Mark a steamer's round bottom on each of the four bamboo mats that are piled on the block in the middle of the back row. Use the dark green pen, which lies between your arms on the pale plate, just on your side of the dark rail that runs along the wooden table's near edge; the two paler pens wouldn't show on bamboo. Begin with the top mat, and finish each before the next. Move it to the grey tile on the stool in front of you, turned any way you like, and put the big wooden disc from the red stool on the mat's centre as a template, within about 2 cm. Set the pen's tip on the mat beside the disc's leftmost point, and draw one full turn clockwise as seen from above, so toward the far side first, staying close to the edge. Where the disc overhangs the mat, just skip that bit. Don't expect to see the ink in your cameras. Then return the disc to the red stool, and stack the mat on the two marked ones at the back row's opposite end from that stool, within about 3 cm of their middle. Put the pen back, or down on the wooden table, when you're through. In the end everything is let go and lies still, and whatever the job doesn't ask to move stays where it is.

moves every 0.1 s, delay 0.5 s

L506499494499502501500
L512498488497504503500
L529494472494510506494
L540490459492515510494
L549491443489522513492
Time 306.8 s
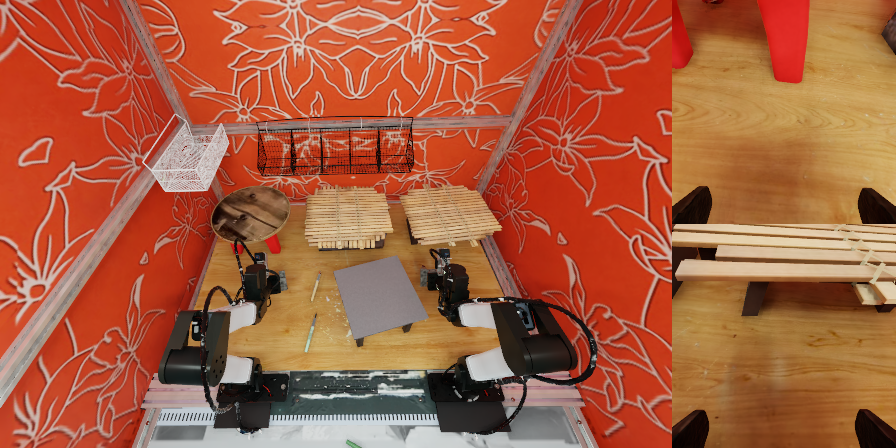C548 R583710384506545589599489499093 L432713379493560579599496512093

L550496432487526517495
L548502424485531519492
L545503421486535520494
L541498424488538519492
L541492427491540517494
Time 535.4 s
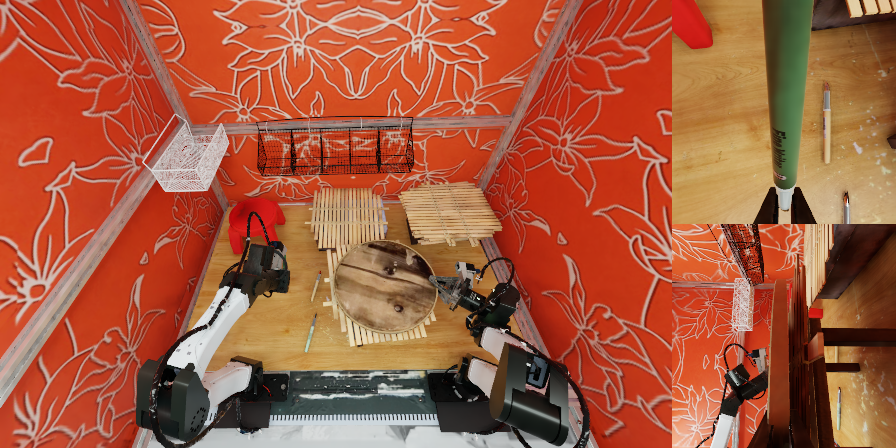C548 R563680356419501558503600502009 L447696361512590543599492489009

R498477499500494502492 L477521466470495500492
R498477499501494502492 L487519471478498500492
R497480498500495502492 L495514476485500500492
R496489496498495503492 L499512480488501499492
R497495496497497503492 L500508481490501499492
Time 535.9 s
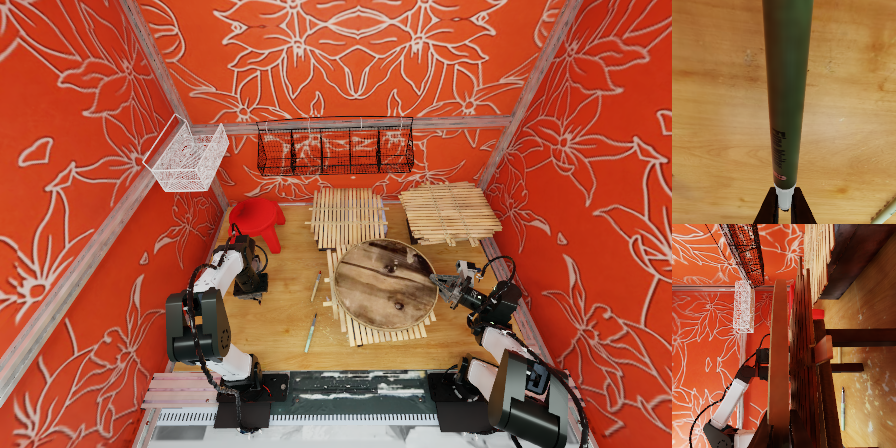C548 R564680356419502559502600499009 L426712352505599490599497517009

R499498499497498503492 L501507480490501499492
L501505479489501499492
R501499502 L501504478489501499492
R501500502 L501503478489501499492
R501500501 L501503478489501499492
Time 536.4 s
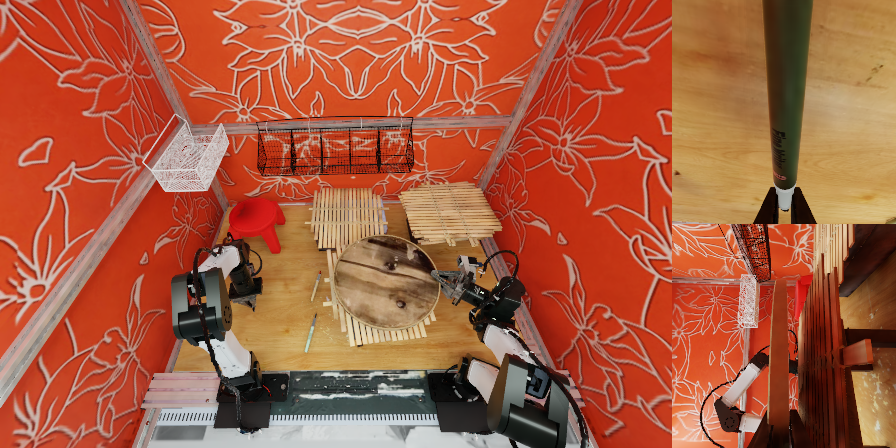C548 R563675356416500555501600501009 L423717351505598481598499520009

R501501501 L501502479490501499492
R501501501 L501501483492501499492
R501501501 L501499488495501499492
L501499494497500500492
L501499497
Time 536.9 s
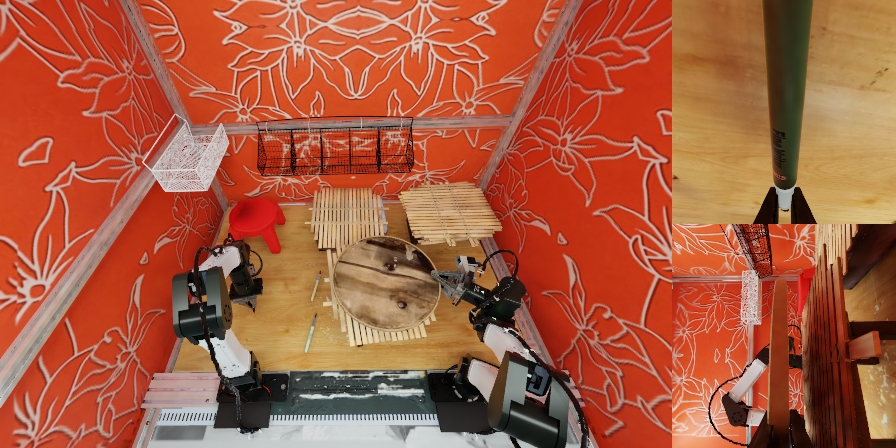C548 R563674355415499553499600500009 L423718350505598479598500520009

hold
hold
hold
hold
R500499498500503500492 L500504503
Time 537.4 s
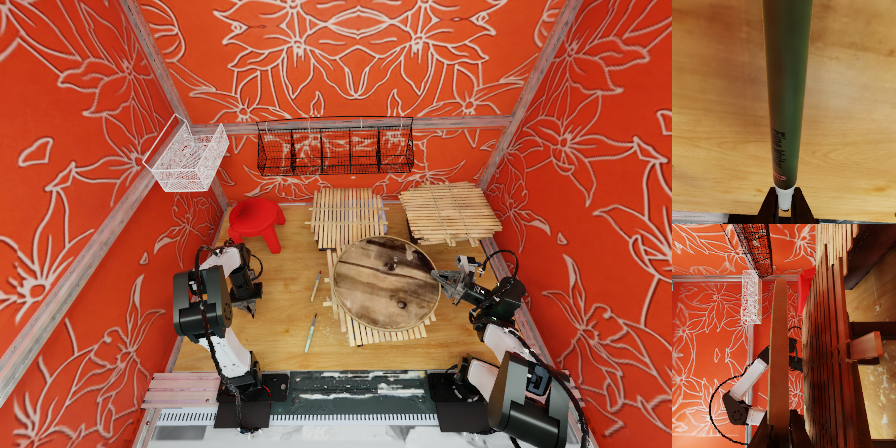C548 R563674355415499553499600500009 L423718345505596472598500519009

R500496496500505500492 L499507505502500500492
R500492492500509500492 L499512506
R500492488498511500492 L499515507503500500492
R501497488496512502492 L499516506
R502503491493512503492 L499515506
R504509497491510504492 L500510505503500500492
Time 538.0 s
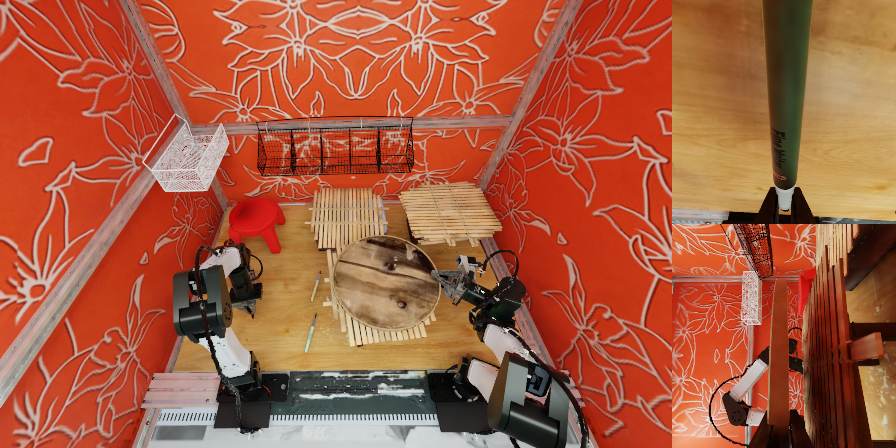C548 R563673355417499555500600502009 L423719345505595471598500519009

R505513501490509504492 L500507505
R505513503492506503492 L499503505
R504510503495504502492 L500502504
R502507502497502501492 L500501505502500500532
R502506501 L499501505502500500532
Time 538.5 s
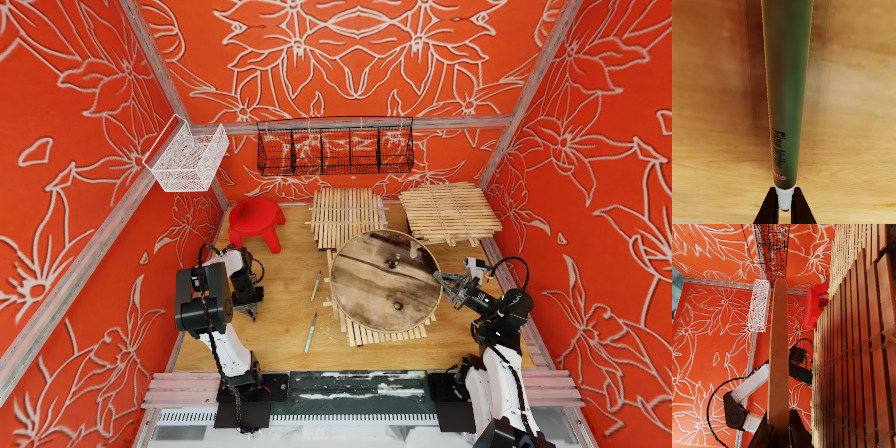C548 R562665349423497563503600509009 L423724344506595470598500519009

R501505501 L499501505502500500523
R501504501 L500501505
R501503500 L500501505
R500502500 L500501505
L500496504
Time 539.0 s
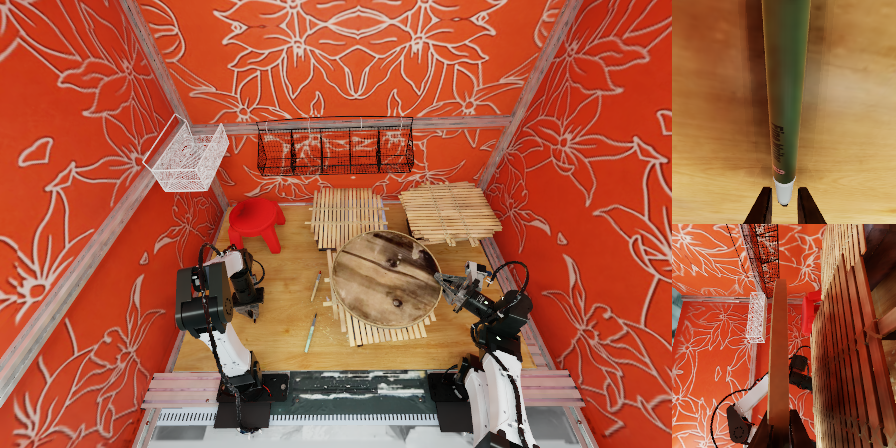C548 R563667350426499567501600502009 L423724344506595470598500519039

L500491503
L500478503
L500466502
L506457501505495498500
L512452498509491496500
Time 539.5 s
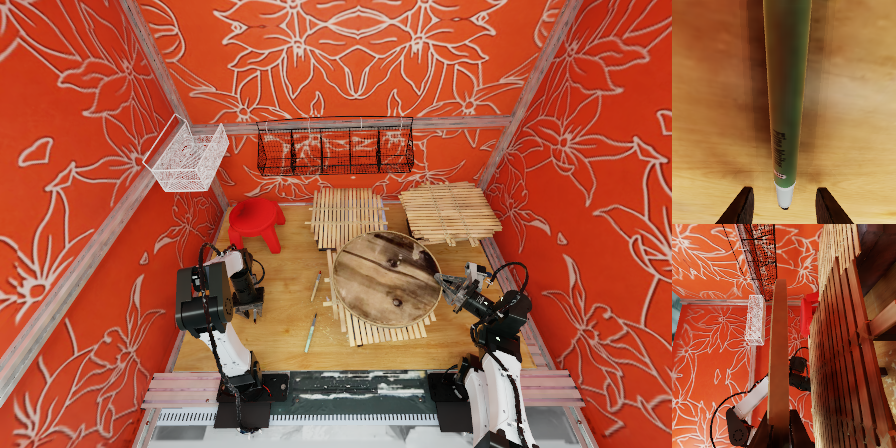C548 R563668350427499568501600502009 L423724345505595471598500519040

L524455497516482490500
L535461499522476485500
L545467502526471477500
L552472504528469471500
L556470512530471465506
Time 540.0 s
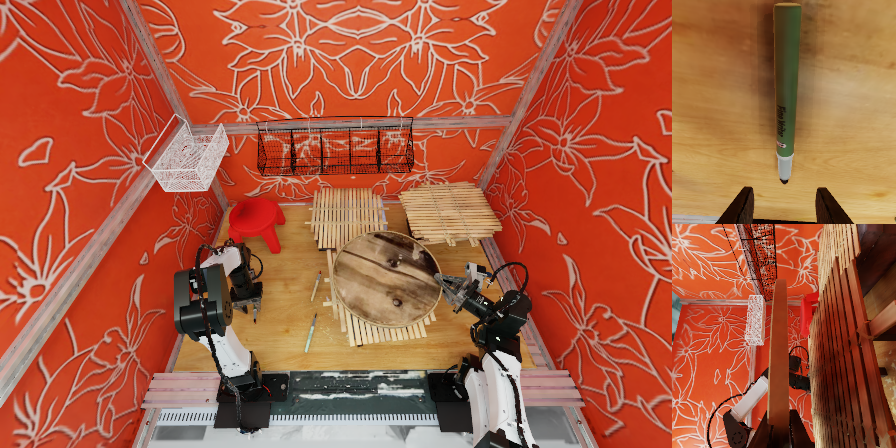C548 R563668350427499568501600502009 L423716346506597476598500521040

L558467518532474461506
L559460521533481456505
L561454521533488452500
L560447518532497451500
L558441515531505452500
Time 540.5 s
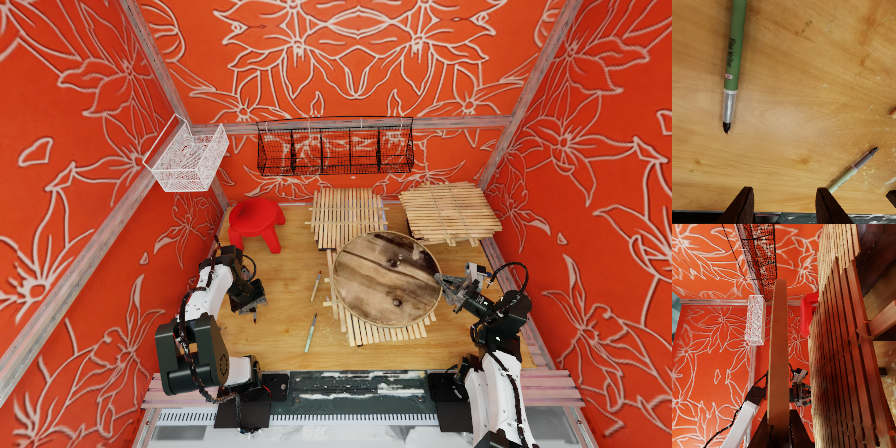C548 R563668350427499568501600501009 L437704343529595511583469547043

L553438510529513456500
L548436505527518460500
L542437500525522466506
L538437495525525471506
L533441491523526476500
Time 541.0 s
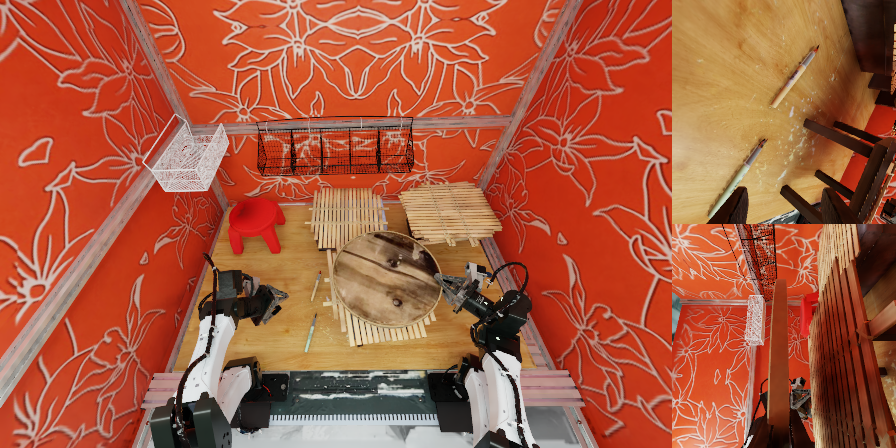C548 R563668350427499568501600501009 L457695346564560548544420541047

L530445487522527480500
L526451485521524485500
L524456484520522489500
L522465486517516493500
L521470489516512495500
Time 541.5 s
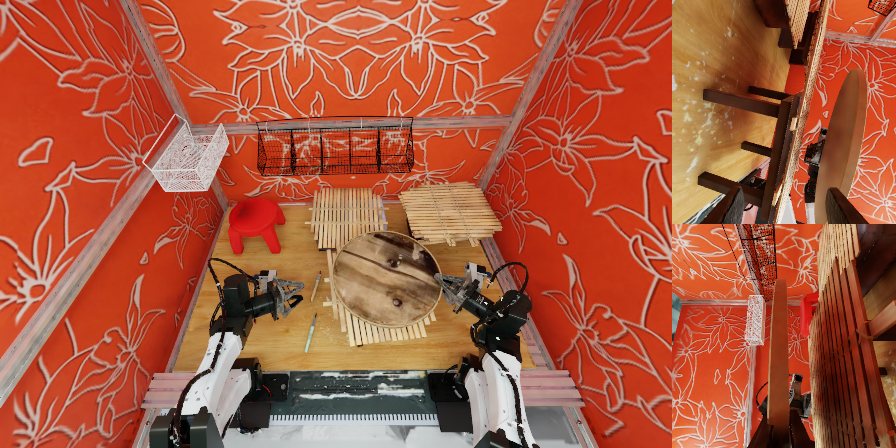C548 R563668350427499568501600501009 L472682347589520541513403520053

L518476493514507497500
L514479497512504497500
L507480500512501498500
L503481501511500498500
L501481501511500498500
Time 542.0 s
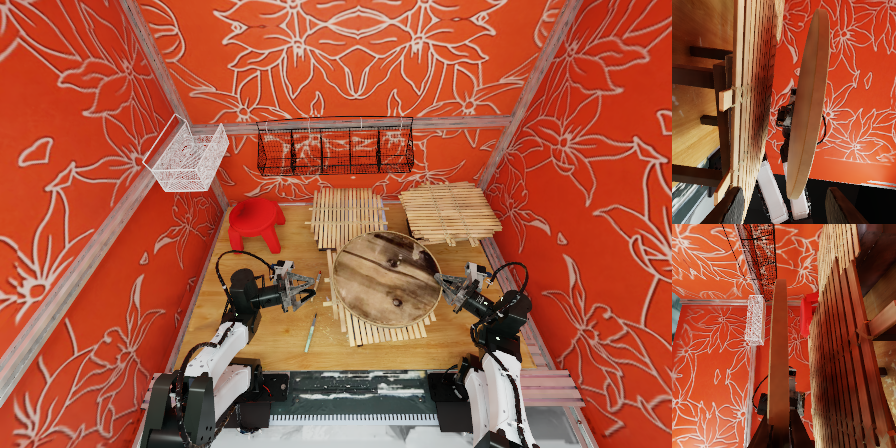C548 R563668350427499568501600501009 L481674344598505521502401511053

L502481501511500498500
L502481500511501498500
L502481500511501498500
L501483500510501498500
L501486500509501498500
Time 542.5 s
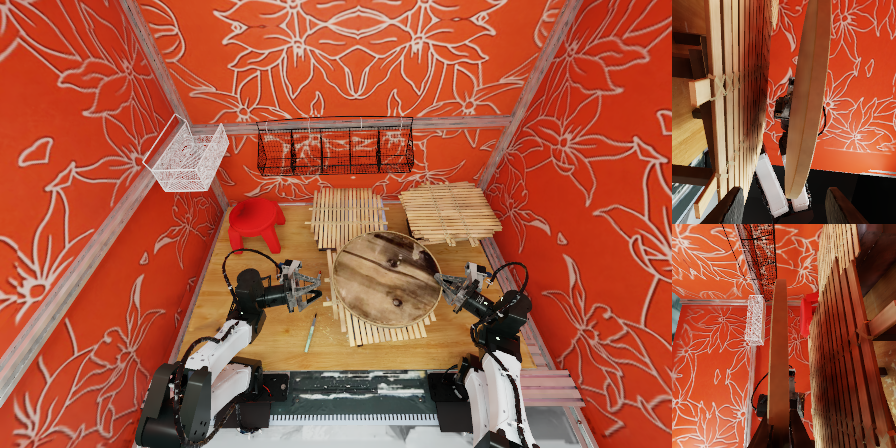C548 R563668350427499568501600501009 L484673344598504519502401510053

L501491499506501499500
L500495498
L500499499
hold
hold
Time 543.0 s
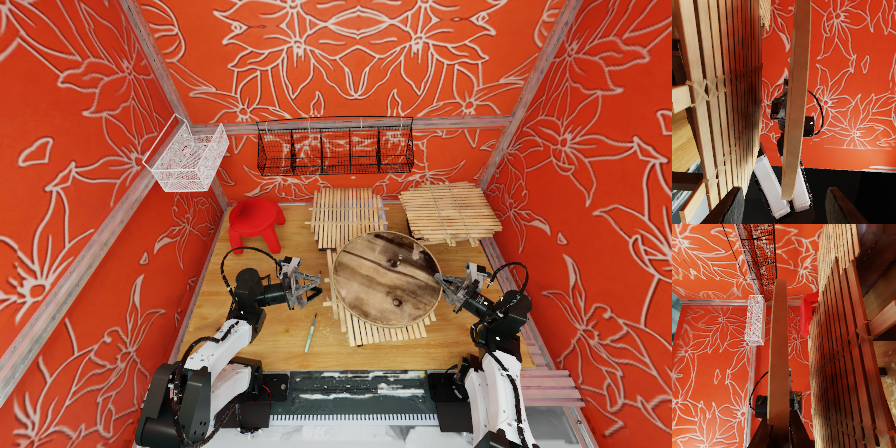C548 R563668350427499568501600501009 L484670344598501519501400503053

hold
hold
hold
hold
hold
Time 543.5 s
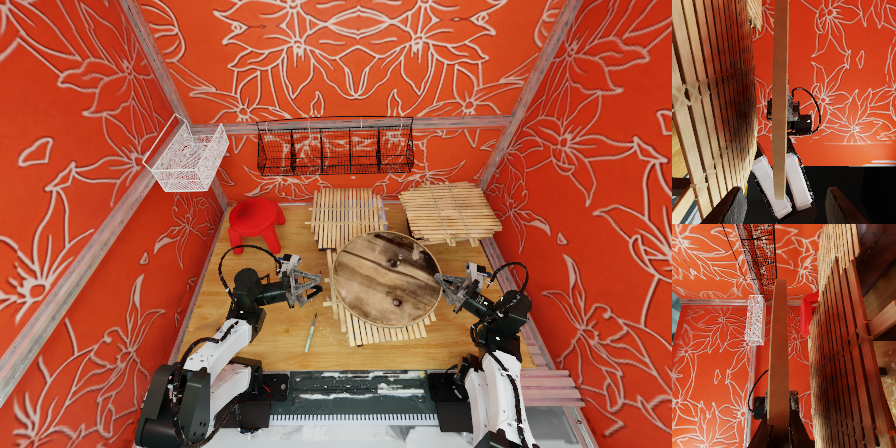C548 R563668350427499568501600501009 L485668344598500518500400500053

L502499503500498500500
L504497505501497500500
L509497507501496500500
L513497509501496499500
L518498511500496499500
L521498512500495499500
L521496510501496499500
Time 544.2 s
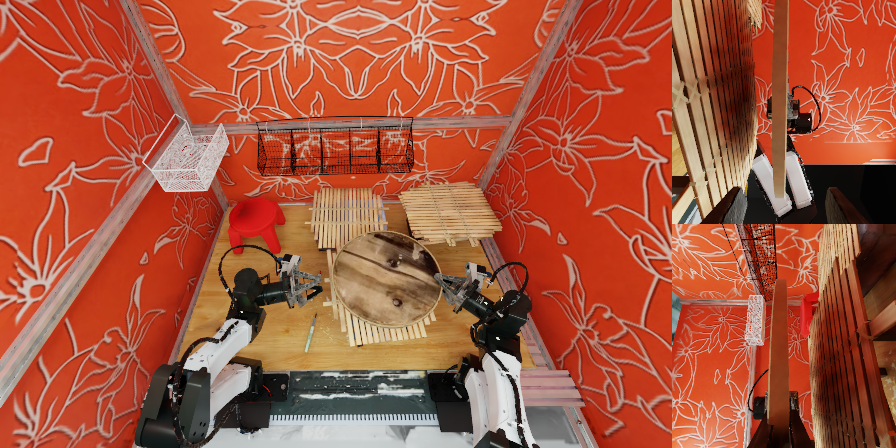C548 R563668350427499568501600502009 L485668343598500517500400499053

L519495508501496499500
L513497507501497499500
L509498506
L504499505500497499460
L502499504500498499460
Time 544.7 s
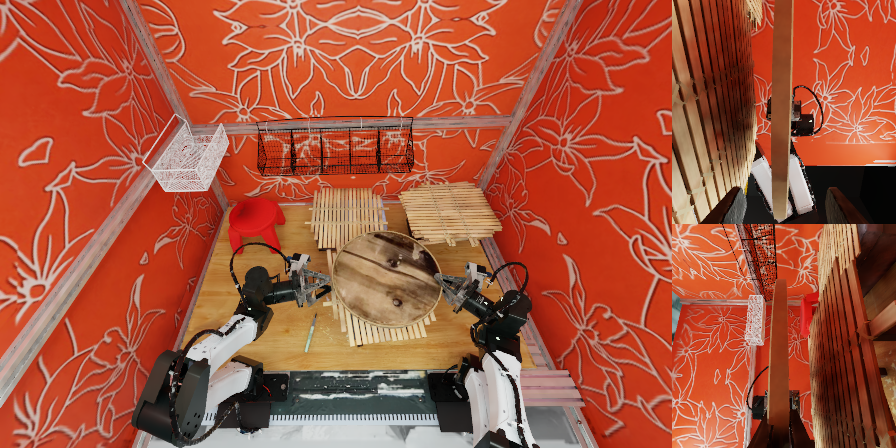C548 R563668350427499568501600502009 L493669344599501516501400500053

R500500500500500500507 L500497503501498499467
L500496503501498499487
R500500500501500499514 L500496502501498499492
R500500500501500499510 L500496503500498499492
R500502500500500499523 L500496503501498499492
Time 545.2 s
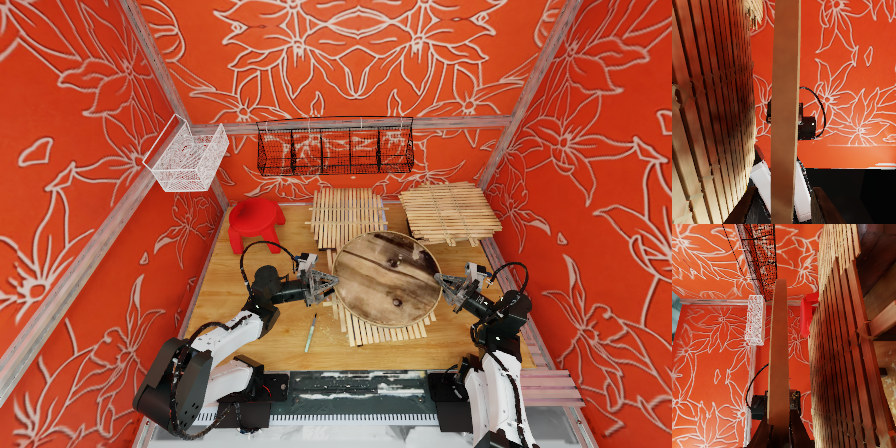C548 R563668350427499568500600501009 L497669345599501516501400501014

R500503500500500500516 L500494502
R500506498498500500526 L500493502503499498492
R500509497496500501518 L500491501504499498492
R506512493494502503518 L500491501504500498492
R513515491491506504509 L500491500504500498492
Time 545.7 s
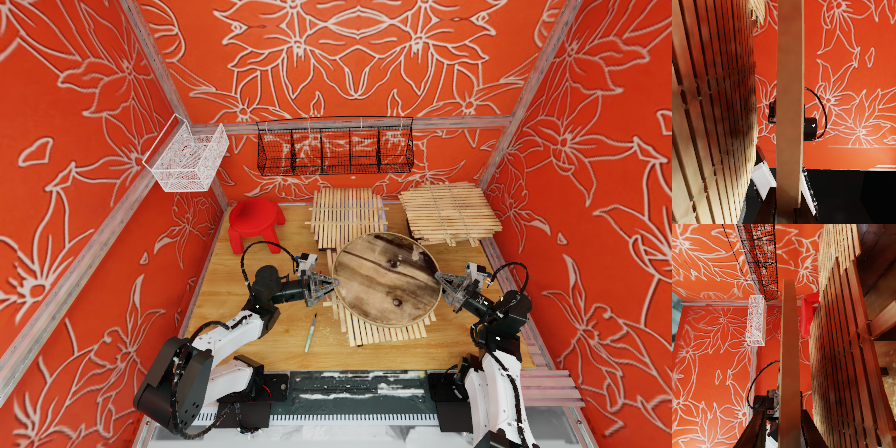C548 R563668350427499568500600502027 L497670345599502517502400502009

R522514489492511504506 L500491499504501498492
R526511488493513504500 L500491499504501498492
R527513496492512506500 L500492499504501498492
R526515504490509508500 L500494499503501499492
R517521517487500511500 L500496499
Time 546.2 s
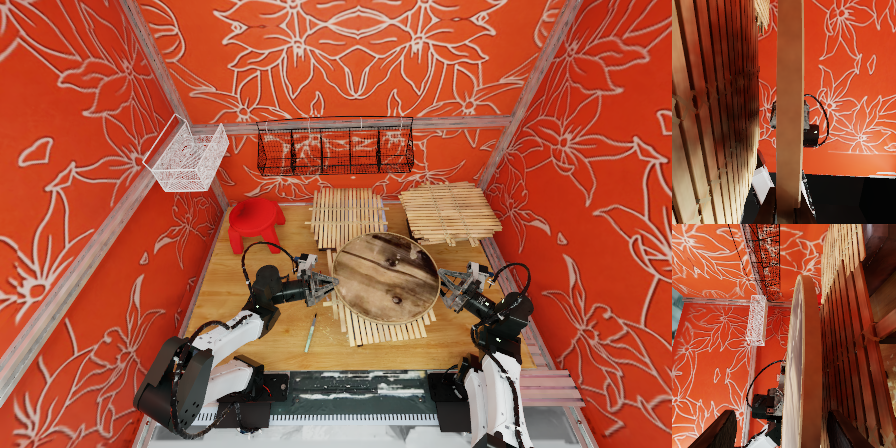C548 R565667349430498571502600505062 L496671346598503519502400504009

R512524525486495512500 L500498499
R506524533489491509500 L500498499
R500520536494490504500
R496514539501489499496
R495509541507490495500 L500498501
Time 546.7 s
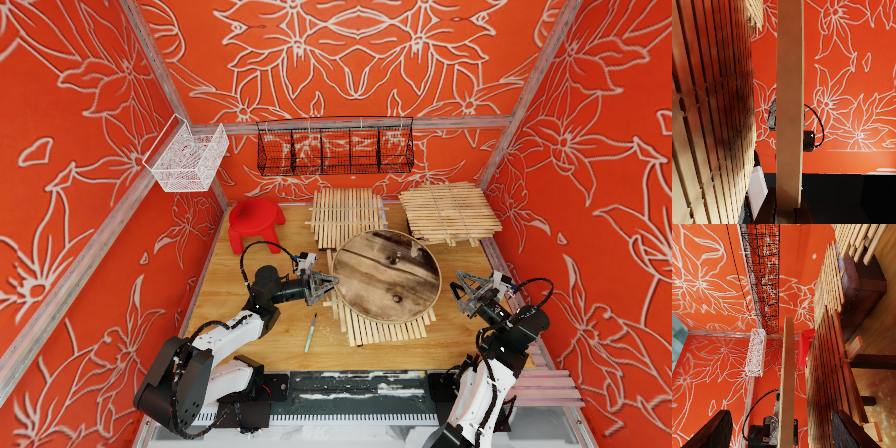C548 R577668349443500582500600501063 L497669346598501519501400501009

R492506541512490492500
R489505539516491491500
R486502533517491491500
R485502526517492492500
R485497516514493494500
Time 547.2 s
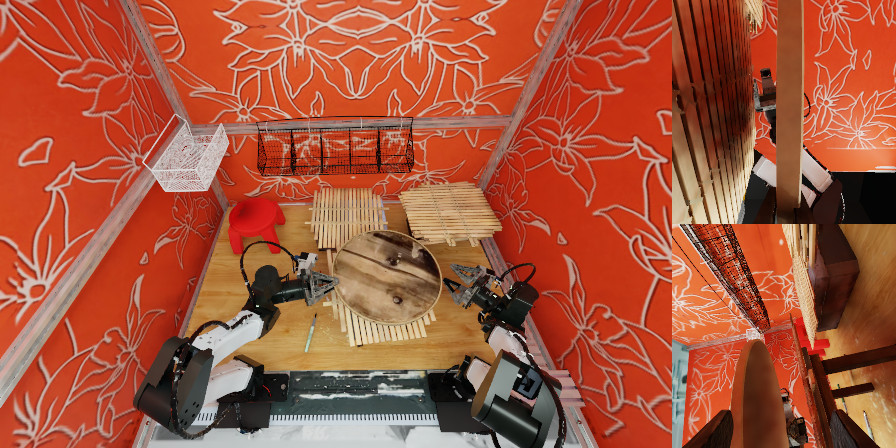C548 R577683364431506572488598481060 L497669346598501518501400501009

R485496509511493496500
R487496503507494498500
R489498501503495499500
R492500500500496500500
R495502500498497501500
